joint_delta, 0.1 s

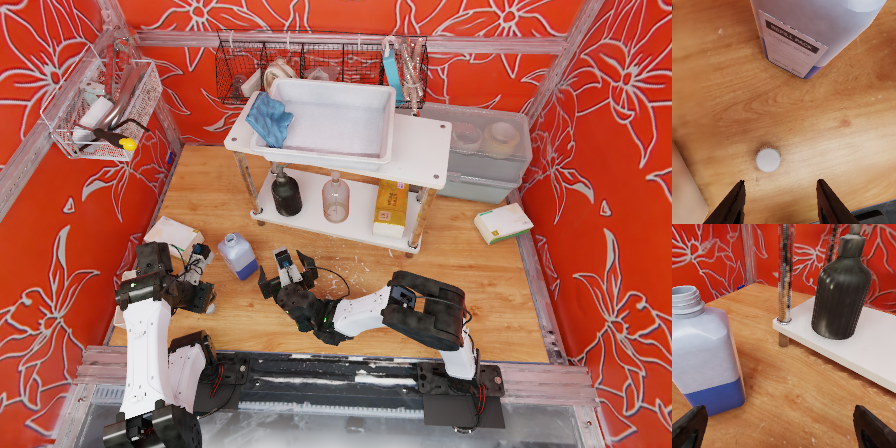R joints 76 113 55 42 46 12, 233 139 124, 86 47 -19, 48 -87 0, 94. L joints 20 40 37 -67 13 32, 150 320 104, 38 -11 -92, -24 -97 2, 47. Camera -173 -21 932, 55 3 -84, 5 -100 0

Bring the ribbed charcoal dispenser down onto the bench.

R447549566492582499499 L433560620420481493501
